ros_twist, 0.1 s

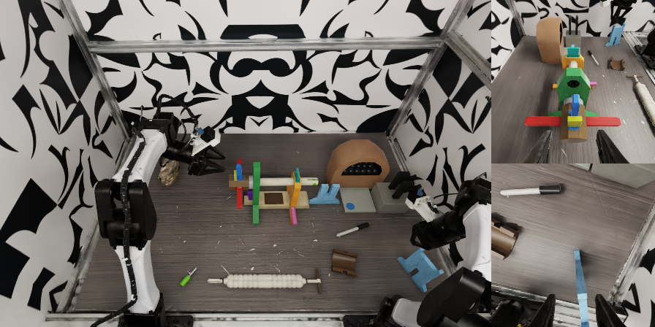R 194 -416 160, 17 4 -98, 28 -96 1, 38. L 402 135 236, 1 -91 -43, -100 -1 0, 43. Camera -126 59 882, 63 0 -78, 0 -100 0

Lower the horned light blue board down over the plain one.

right_twist: {linear: {x: -0.047, y: -0.041, z: -0.003}, angular: {x: 0.02, y: -0.05, z: 0.09}}
right_gripper: {position: 0.037}
left_twist: {linear: {x: 0.000, y: 0.000, z: 0.000}, angular: {x: 0.00, y: 0.00, z: 0.00}}
left_gripper: {position: 0.044}
